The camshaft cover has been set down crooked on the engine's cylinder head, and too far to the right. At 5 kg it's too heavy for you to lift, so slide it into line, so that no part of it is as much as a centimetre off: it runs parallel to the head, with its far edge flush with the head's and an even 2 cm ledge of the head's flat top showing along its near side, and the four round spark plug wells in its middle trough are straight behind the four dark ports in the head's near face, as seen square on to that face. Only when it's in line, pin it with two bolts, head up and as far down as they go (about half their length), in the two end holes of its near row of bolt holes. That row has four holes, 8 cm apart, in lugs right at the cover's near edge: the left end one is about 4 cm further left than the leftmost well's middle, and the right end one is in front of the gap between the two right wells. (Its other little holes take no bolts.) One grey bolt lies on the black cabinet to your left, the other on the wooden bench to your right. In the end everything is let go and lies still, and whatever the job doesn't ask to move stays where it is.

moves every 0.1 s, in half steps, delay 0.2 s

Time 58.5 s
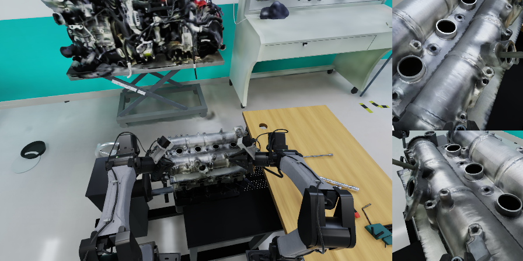C547 R531665362409533524528508596012 L474660354567560544561489422012

L500524498492498502490
L500530498490498502490
L502530498490498502490
L502530500490498502490
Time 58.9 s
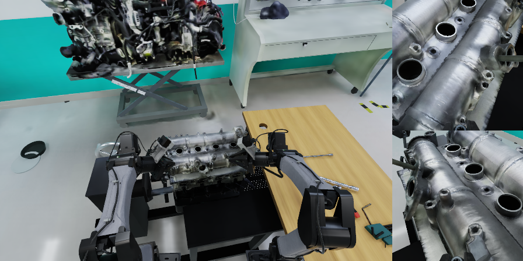C547 R531665362409533524528508596012 L475659355567560544561489422012

L502530498490498504490
L500530498490498504490
L498530498490498504490
L496530498490496504490
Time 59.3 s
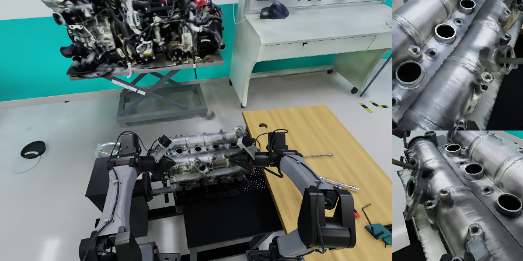C547 R531665362409533524528508596012 L475659355567560544561489422012

L496530498490496504490
L496528498492498502490
L498522500494498502490
L498516500
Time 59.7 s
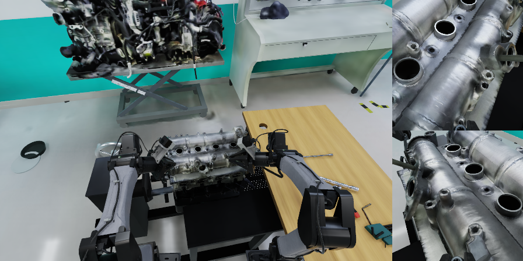C547 R531665362409532524528508596012 L475661355566561544562489422012

L498514498494500500490
L498512496494500500490
L498508496
L498506496
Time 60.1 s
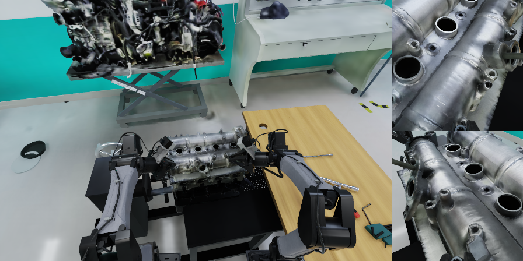C547 R531665362409532524528508596012 L475662355566561544562489422012

L498506496
L498506496
L500506496
L500504496
L500504496
L500504496
L500504496
L500504496
L500504498
L500504498
L500504498
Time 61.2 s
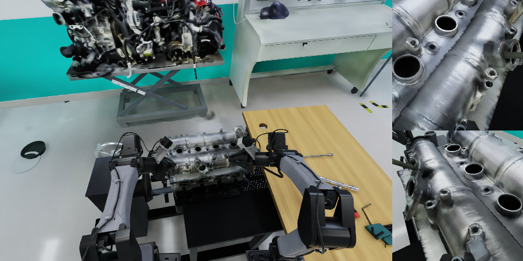C547 R531665362409532524528508596012 L475662355566562543562488422012

L500504496
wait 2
L498502496508498492490
L496504492517498481490
L494504490527498475490
L494504490531498473490
